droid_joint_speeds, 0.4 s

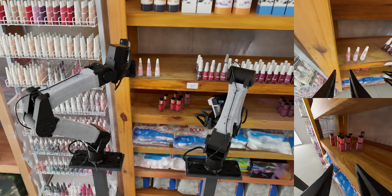R joints -27 129 24 83 -79 -19, 325 -208 42, 60 80 -7, 80 -61 -4, 53. L joints -38 42 46 -22 -31 -10, 269 133 312, 96 -9 -26, -9 -100 0, 32. Camera -695 -38 749, 85 8 -53, 9 -100 0

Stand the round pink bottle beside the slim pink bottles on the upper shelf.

[0.13, 0.19, 0.23, 0.19, 0.11, 0.15, 0.45, 0.00, 0.00, 0.00, 0.00, 0.00, 0.00, 0.65]
